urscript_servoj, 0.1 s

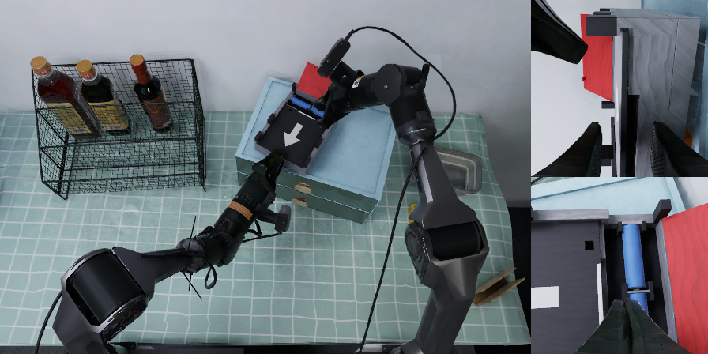R joints 9 117 -119 23 67 -51, 495 -124 247, 38 43 -82, 82 -57 9, 0. L joints -48 108 -50 -19 -53 98, 387 -34 201, 86 -51 -4, -4 2 -100, 25. Camera -1 1 937, 43 -1 -90, 0 -100 1
servoj([0.1534, 2.0420, -2.0766, 0.4045, 1.1620, -0.8859]) # right
rq_move(255) # right
servoj([-0.8388, 1.8934, -0.8677, -0.3300, -0.9269, 1.7067]) # left
rq_move(192) # left

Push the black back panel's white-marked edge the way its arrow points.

servoj([-0.8393, 1.8963, -0.8685, -0.3331, -0.9321, 1.7106]) # left
rq_move(194) # left
